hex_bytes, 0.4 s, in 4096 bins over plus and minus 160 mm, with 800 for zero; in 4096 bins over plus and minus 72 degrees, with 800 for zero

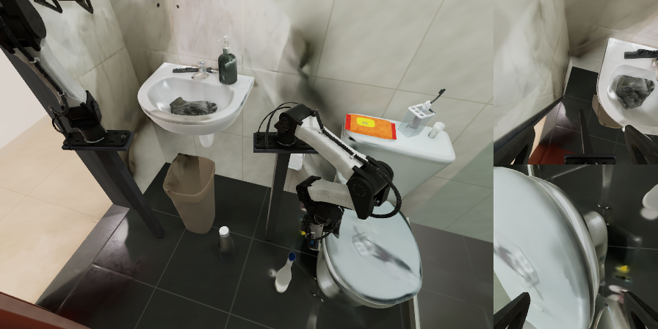R 299 908 398, 41 87 -27, -81 48 32, 94. L -536 291 866, 1 89 45, 100 0 -2, 94. Camera 600, 0 77 63, 100 0 0

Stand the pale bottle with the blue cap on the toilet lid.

9B28F86A662A9C78C9010800800800800800800000
